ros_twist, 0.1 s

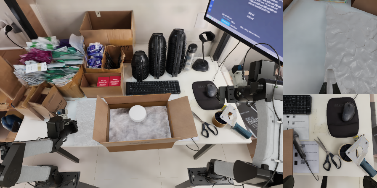R 276 -426 320, 49 1 -87, 0 -100 -1, 92. L 308 351 20, 74 -10 -66, 12 -96 27, 8. Camera -96 -46 911, 55 0 -83, -3 -100 -1

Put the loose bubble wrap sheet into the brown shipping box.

right_twist: {linear: {x: 0.000, y: 0.000, z: 0.000}, angular: {x: 0.00, y: 0.00, z: 0.00}}
right_gripper: {position: 0.092}
left_twist: {linear: {x: -0.003, y: 0.001, z: -0.002}, angular: {x: 0.00, y: 0.00, z: 0.00}}
left_gripper: {position: 0.000}
